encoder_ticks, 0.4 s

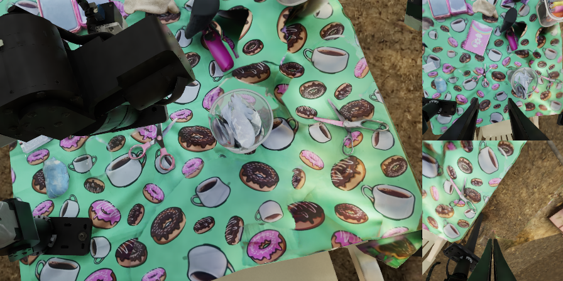R joints 23 82 74 -72 -1 -28, 254 -292 168, 15 8 -99, 77 -64 7, 5. L joints -65 91 94 -84 -20 -73, 181 150 232, 38 0 -92, 16 -98 7, 48. Camera -7 -2 694, 27 11 -96, 3 -99 -11
2306,2986,2887,1231,2041,1732,5,1307,3079,3119,1098,1817,1214,48

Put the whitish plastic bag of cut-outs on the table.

2368,3048,2870,1261,2049,1683,0,1243,3190,3201,1089,1792,1092,47
